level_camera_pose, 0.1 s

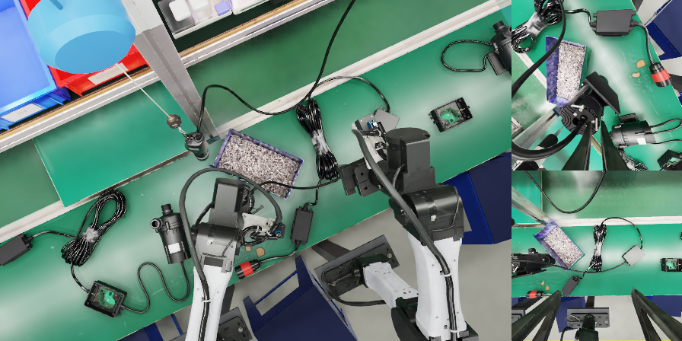R 221 774 97, -19 89 41, 91 1 41, 92. L -38 888 -17, 15 97 17, -16 19 -97, 10. Camera 1087, 0 100 10, 100 0 0
R555694274481589541591501541092 L490722246515597517484519403010

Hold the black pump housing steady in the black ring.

L490722246515598517484519403017
